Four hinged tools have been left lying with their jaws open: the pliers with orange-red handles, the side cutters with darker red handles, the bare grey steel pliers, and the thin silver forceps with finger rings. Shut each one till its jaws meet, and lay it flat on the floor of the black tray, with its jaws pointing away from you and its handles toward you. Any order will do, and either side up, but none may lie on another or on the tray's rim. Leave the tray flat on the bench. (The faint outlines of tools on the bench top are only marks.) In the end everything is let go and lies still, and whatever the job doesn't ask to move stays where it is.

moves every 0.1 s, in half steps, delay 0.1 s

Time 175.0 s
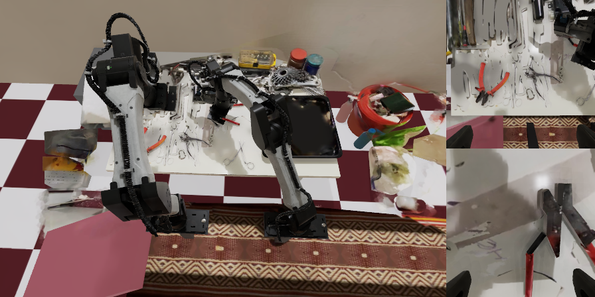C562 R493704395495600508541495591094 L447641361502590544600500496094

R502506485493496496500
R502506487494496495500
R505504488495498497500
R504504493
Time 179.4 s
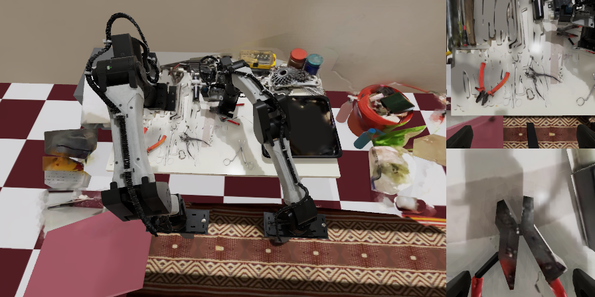C562 R496711407481598504524500597094 L447641361502590544600500496094

R500500500500500500500
R500500500
hold
hold
R501504498498500499460
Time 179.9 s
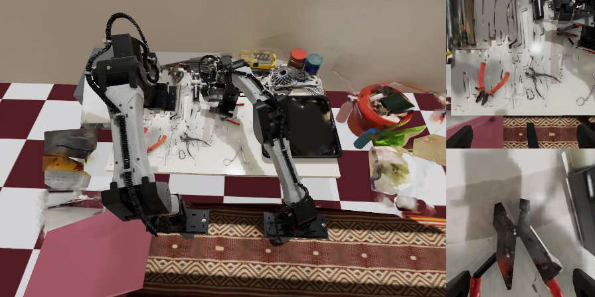C562 R496711407481598505524500597094 L447641361502590544600500496094

R501506498498500499460
R501506498498500499460
R503510495498500499460
R503510495498500499460
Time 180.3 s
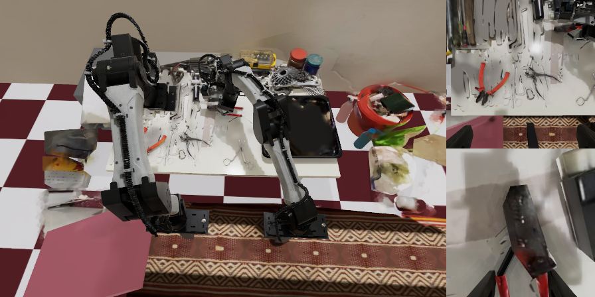C562 R495710408480598506523499597047 L447641361502590544600500496094

R505510494498500499460
R503508495498500499460
R503508495
R505510494
R503508495
R505508494
R504510493
R504508493
R504510493
R504510493
R504508493497500497514
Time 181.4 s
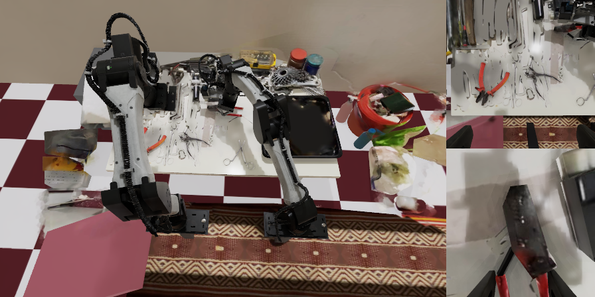C562 R495710408480598506523499597047 L447641361502590544600500496094

R504508493497500497511
R504510493498500499510
hold
hold
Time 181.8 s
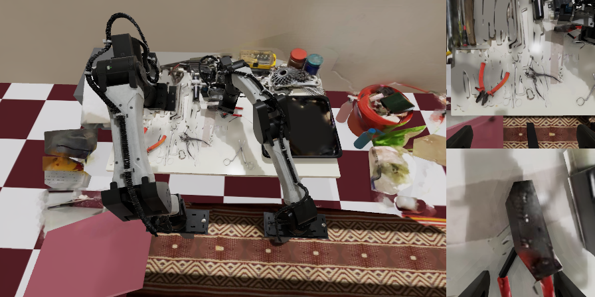C562 R496711407481598505523500597058 L447641361502590544600500496094

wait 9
R503506495498500499500
R503512495
R503512495
R505518494495500497500
R504524493494500495500
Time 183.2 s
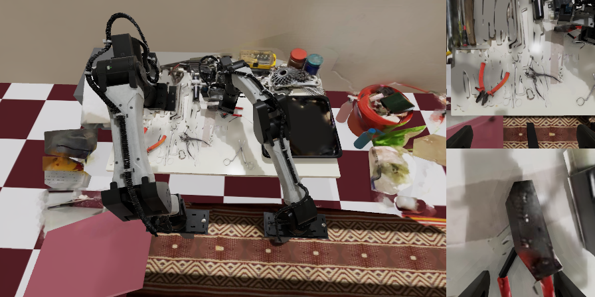C562 R496711407481598505523500597058 L447641361502590544600500496094

R504522493495500497500
R503528495495500497500
R504534493493500496500
R504534493493500496500
R505540490492500494500
R505546490490500495500
R505546490490500495500
R505550490490500495500
R507556488488500493500
R507556488488500493500
R509562487488500493500
R508568485488500493500
R508568485488500493500
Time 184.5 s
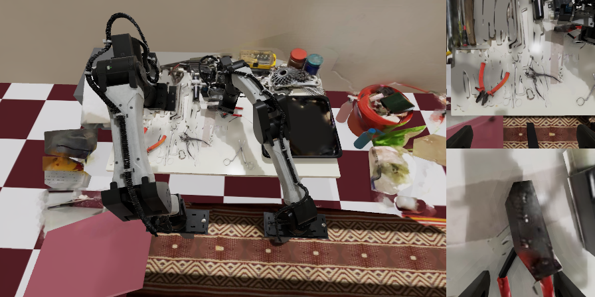C562 R496711407481598505523500597058 L447641361502590544600500496094

R509574481485500492500
R500500500500500500500
hold
R500502500
R501500498
R501498498
hold
R501498498500500500460
R501498498500500500460
R502498499500500500460
R501498498500500500460
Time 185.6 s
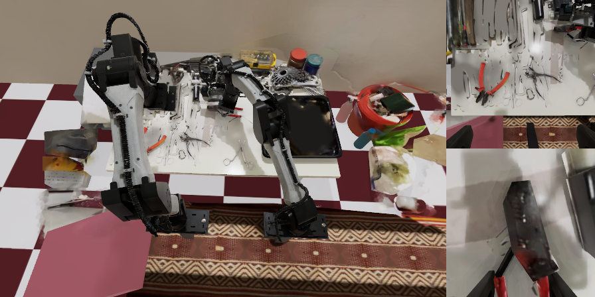C562 R495711407480598505523500597048 L447641361502590544600500496094

R501498498500500500460
hold
hold
R501498498
R501498498
R501498498
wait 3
R501484498
R501470498
R502440499504500501490
R504412499507502504490
R530396495505512503490
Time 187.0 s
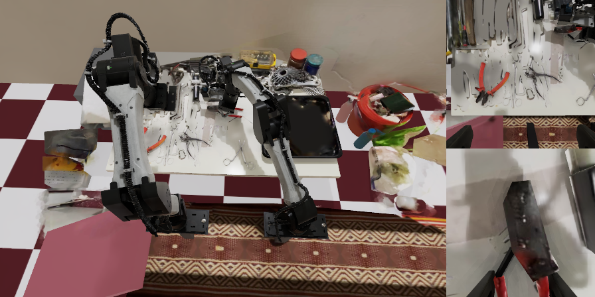C562 R496711407481598504523501597048 L447641361502590544600500496094

R553386490502522501490
R571392487507530502490
R583398485511534503490
R560410496516528504490
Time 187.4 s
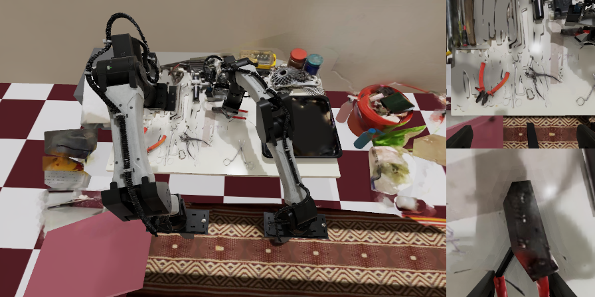C562 R503708401484599497530507595048 L447641361502590544600500496094

R524422524523518506490
R502432539527510506490
R494436529523506506490
R494434523521504506490
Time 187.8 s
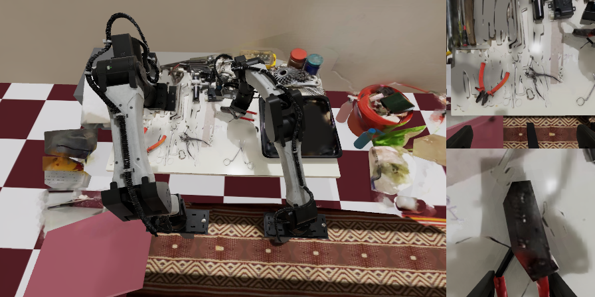C562 R509706400484599499538507592048 L447641361502590544600500496094

R496430522520504504490
R496430522520504504490
R496430522520504504490
R496432520518504505490
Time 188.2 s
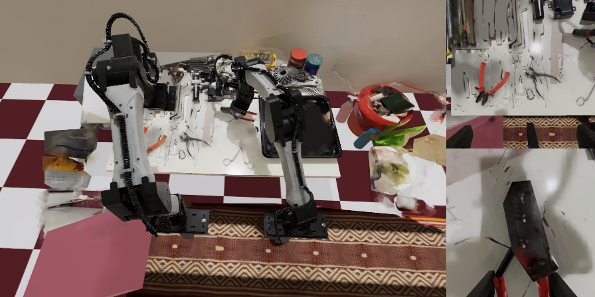C562 R509707400484599499539507592048 L447641361502590544600500496094

R495440518516502505490
R496458514511502503490
R497480511507500502490
R499496509
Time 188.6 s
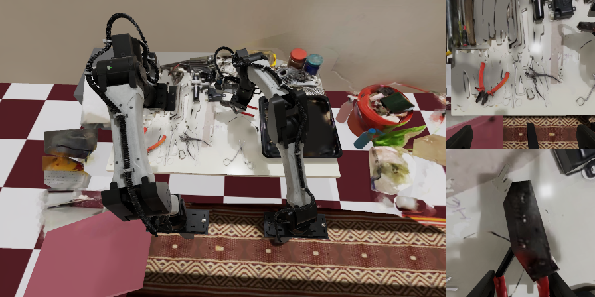C562 R509699402482598506540502592048 L447641361502590544600500496094

R499502504
hold
hold
R500504500
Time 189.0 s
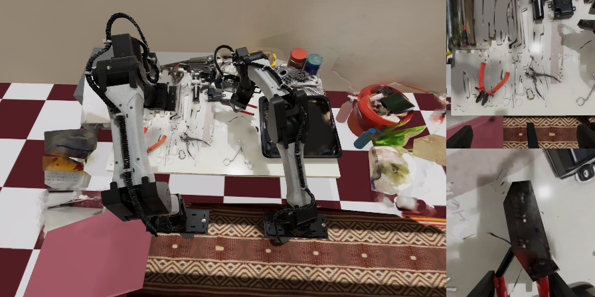C562 R509697403482598507540500592048 L447641361502590544600500496094

R500506500
R500506500
R500506500
R500506500
R500506500
R501508498
R501508498
R501508498
R501508498
R501508498
R515506495498506499490
R530506495498512501490
R578506487498532499490
R621498480500550500490
R656476484504566501490
